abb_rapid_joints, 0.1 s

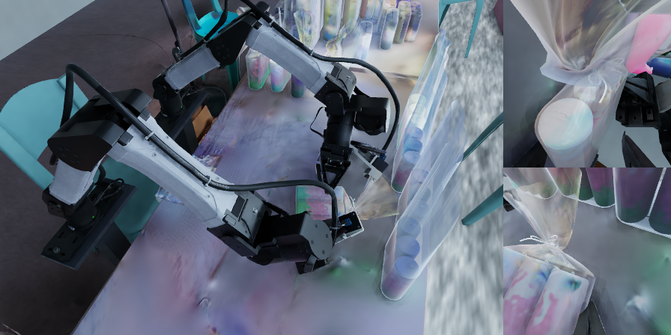R joints 2 130 83 -3 -35 -13, 532 -85 19, 51 60 -62, 56 -78 -29, 0. L joints -4 145 116 -49 61 -21, 501 20 39, 4 -87 -49, 15 -48 86, 67. Camera 540 -419 606, -29 60 -75, 93 36 -8
T_ROB_R: MoveAbsJ [1.8,130.0,82.9,-3.2,-35.0,-12.8], vmax, fine, tool0;
T_ROB_R: g_MoveTo 0.0;
T_ROB_L: MoveAbsJ [-3.9,145.5,115.6,-48.5,60.6,-21.0], vmax, fine, tool0;
T_ROB_L: g_MoveTo 67.4;

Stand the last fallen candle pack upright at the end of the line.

T_ROB_R: MoveAbsJ [3.4,129.4,81.0,-3.6,-39.2,-12.7], vmax, fine, tool0;
T_ROB_L: MoveAbsJ [-6.3,145.1,116.8,-46.3,64.8,-21.8], vmax, fine, tool0;
T_ROB_L: g_MoveTo 68.3;
